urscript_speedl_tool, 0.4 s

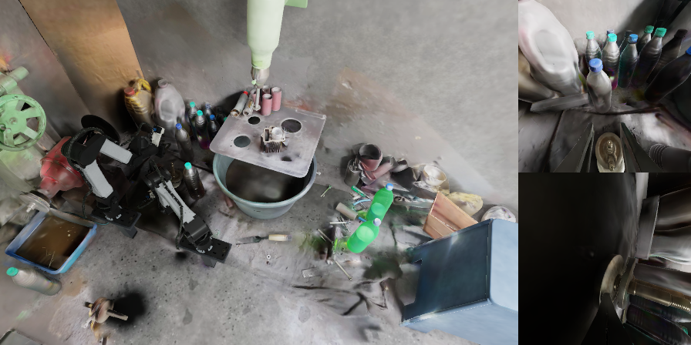R -507 1329 895, -18 50 84, 1 -86 51, 0. L -483 1086 999, 39 47 79, 89 5 -46, 35. Camera 1354, -1 80 60, 100 1 0

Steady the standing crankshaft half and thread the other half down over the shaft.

speedl(in_tool([0.000, 0.000, 0.000, 0.00, 0.00, 0.00]), a=5) # right
rq_move(255) # right
speedl(in_tool([0.189, -0.011, -0.091, 0.01, 0.18, 0.00]), a=5) # left
rq_move(153) # left
